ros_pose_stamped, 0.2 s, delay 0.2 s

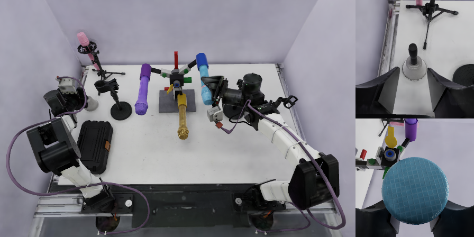R 365 -83 319, 37 91 -17, 4 16 99, 39. L 456 474 131, 94 2 -34, 2 -100 0, 50. Camera -157 12 948, 51 1 -86, -1 -100 -1
right_pose: {position: {x: 0.3649, y: -0.0829, z: 0.3194}, orientation: {x: 0.136, y: 0.751, z: 0.632, w: 0.131}}
right_gripper: {position: 0.0390}
left_pose: {position: {x: 0.4562, y: 0.4742, z: 0.1312}, orientation: {x: -0.819, y: -0.011, z: -0.573, w: 0.006}}
left_gripper: {position: 0.0496}

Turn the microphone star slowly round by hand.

right_pose: {position: {x: 0.3756, y: -0.0570, z: 0.3475}, orientation: {x: 0.157, y: 0.755, z: 0.622, w: 0.133}}
right_gripper: {position: 0.0000}
left_pose: {position: {x: 0.4562, y: 0.4743, z: 0.1314}, orientation: {x: -0.819, y: -0.011, z: -0.574, w: 0.006}}
